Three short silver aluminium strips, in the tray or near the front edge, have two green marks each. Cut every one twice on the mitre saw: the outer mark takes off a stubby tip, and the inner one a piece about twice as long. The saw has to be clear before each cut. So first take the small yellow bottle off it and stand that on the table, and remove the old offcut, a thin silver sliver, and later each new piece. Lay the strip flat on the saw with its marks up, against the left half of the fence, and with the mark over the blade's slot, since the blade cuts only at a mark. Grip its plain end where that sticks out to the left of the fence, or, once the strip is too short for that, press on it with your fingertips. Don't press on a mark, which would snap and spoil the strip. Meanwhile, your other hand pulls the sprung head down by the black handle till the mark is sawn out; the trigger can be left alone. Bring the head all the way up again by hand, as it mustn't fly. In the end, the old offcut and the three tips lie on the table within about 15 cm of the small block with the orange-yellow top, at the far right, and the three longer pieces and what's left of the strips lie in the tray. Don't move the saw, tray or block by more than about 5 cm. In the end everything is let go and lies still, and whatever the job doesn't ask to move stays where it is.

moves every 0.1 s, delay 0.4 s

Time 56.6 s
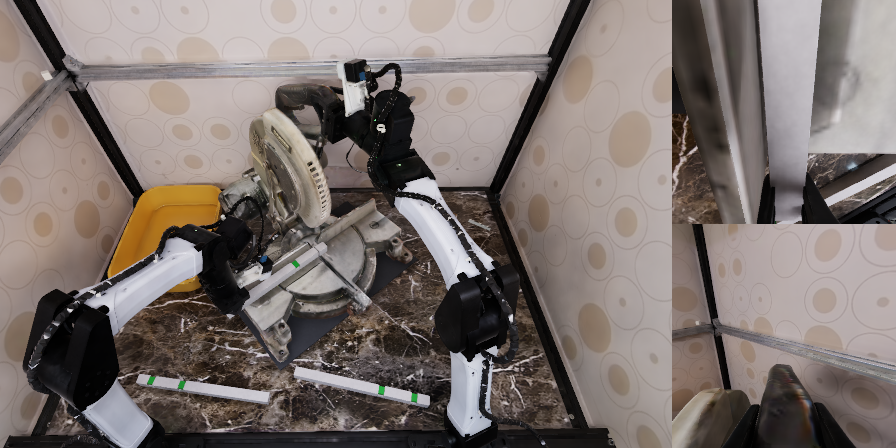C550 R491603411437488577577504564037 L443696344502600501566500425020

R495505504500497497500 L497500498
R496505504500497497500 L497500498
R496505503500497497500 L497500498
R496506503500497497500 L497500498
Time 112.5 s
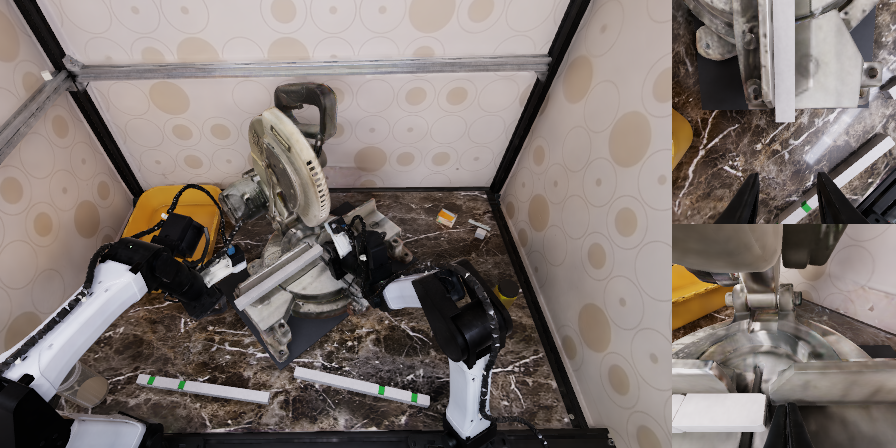C550 R491696388439535571576502565000 L438681340524595520565499424044

R491501492
R488501489
R485502486
R485502485
R489505485
R491507486498502500500
R495507488
R495506489
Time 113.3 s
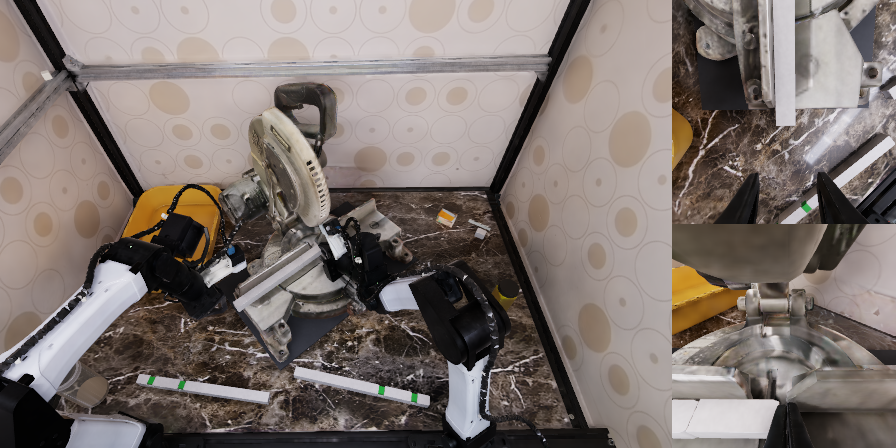C550 R487695386438534571576501565000 L438681340524595520565499424044

R495506489
R494506488
R493506486
R493505486
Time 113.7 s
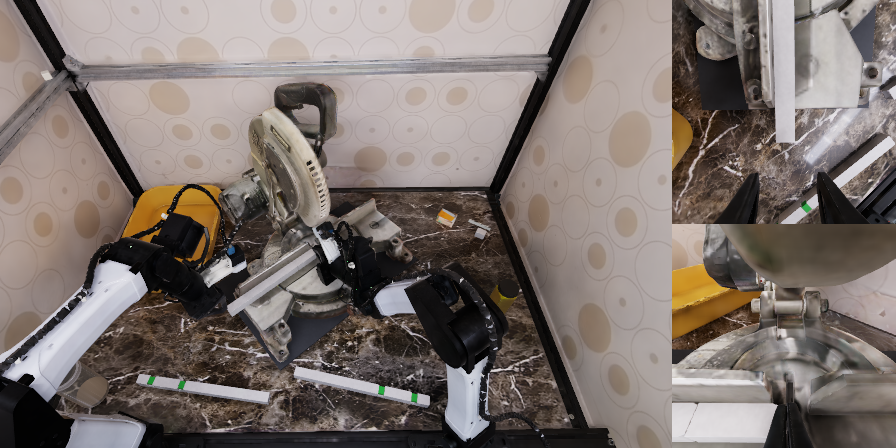C550 R484695384439533572576501565000 L438681340524595520565499424044

R496505489
R498506491
R500506492
R500505492
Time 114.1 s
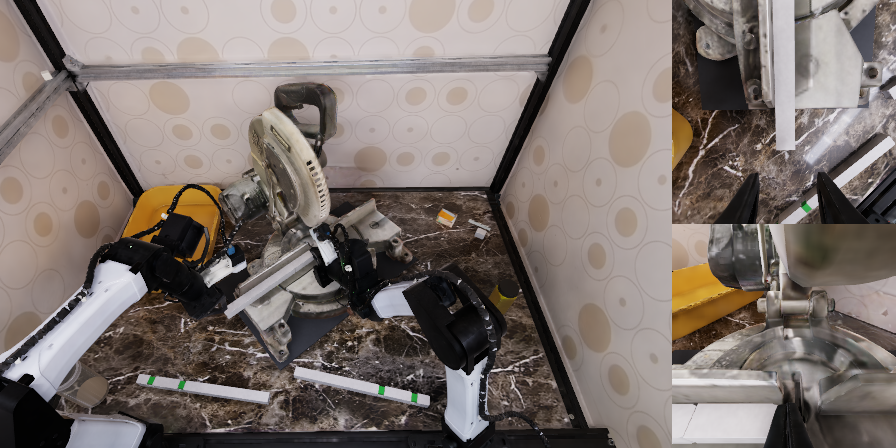C550 R482695382439534572576501564000 L438681340524595520565499424044

R500506492
R500506492
R500506494
R501506497
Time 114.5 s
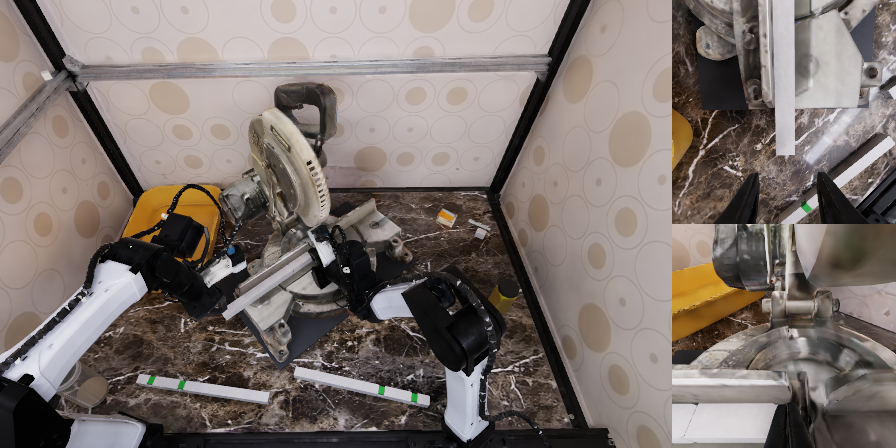C550 R482695382439534572577501564000 L438681340524595520565499424044

R501505499
R501504499
R500503499
R500503499
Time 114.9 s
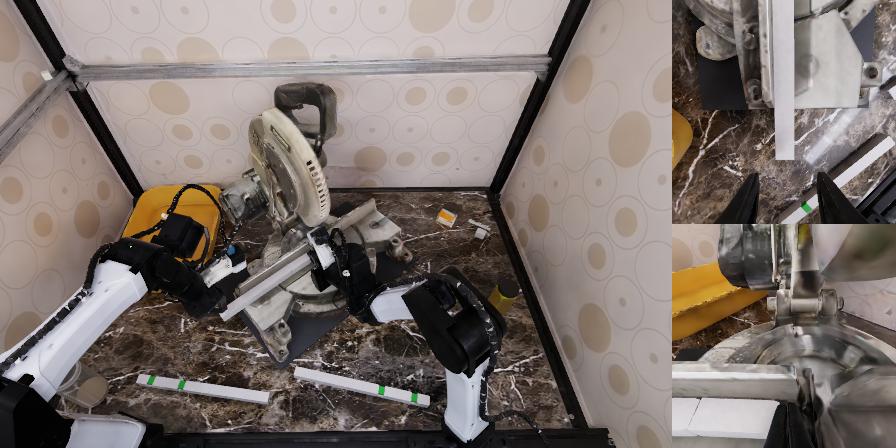C550 R481695380439533572576502565000 L438681340524595520565499424044

hold
hold
hold
hold
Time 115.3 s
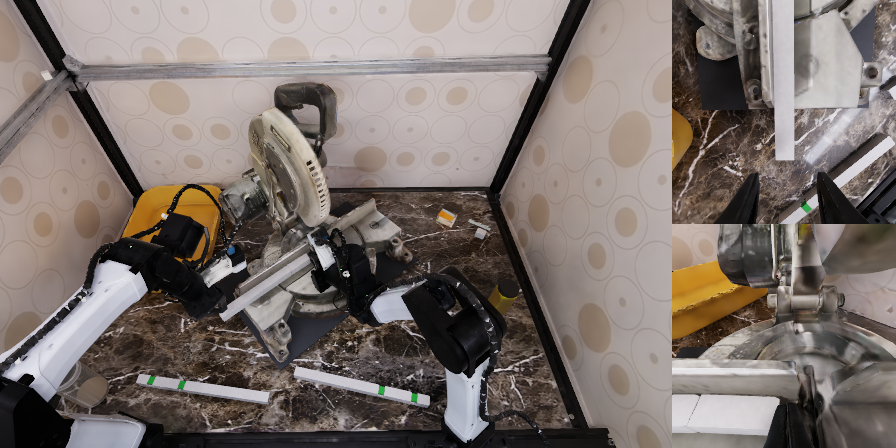C550 R481696380439534571576502564000 L438681340524595520565499424044

L502513503
L504524505
L505531506
L504533503
L503527503
L503522502
L503519501
L502518500
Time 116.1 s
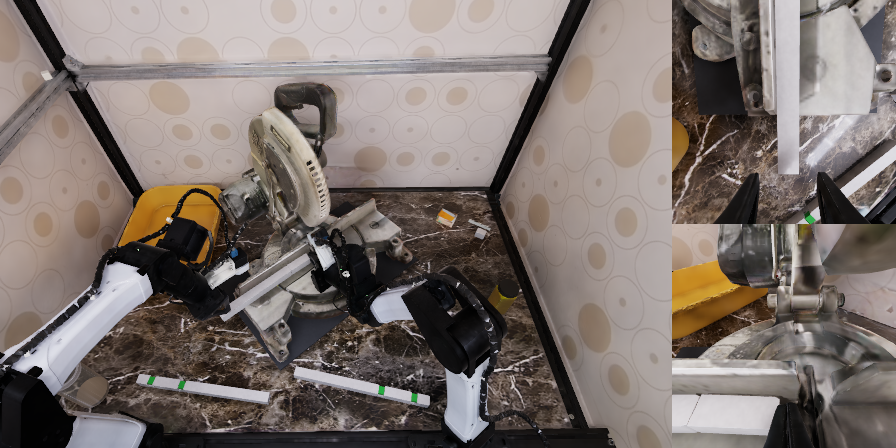C550 R481696380439534571576502564000 L439686342524595520565500424044

L501517498
L501517496
L501517495
L501515495
